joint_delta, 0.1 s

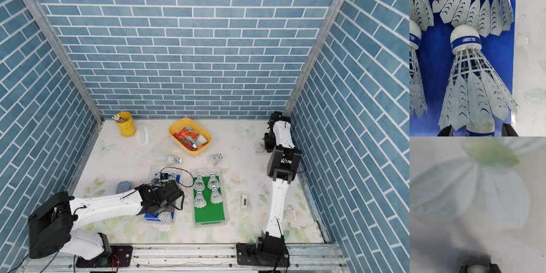R joints -13 150 139 -73 4 80, 508 -436 17, 7 -8 -99, -99 7 -8, 19. L joints -58 86 48 -37 -18 -54, 198 87 53, 40 -5 -91, -4 -100 3, 38. Camera -121 -67 881, 64 -1 -77, 0 -100 1

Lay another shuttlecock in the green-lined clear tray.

R500498511491500500498 L508462574395506519501
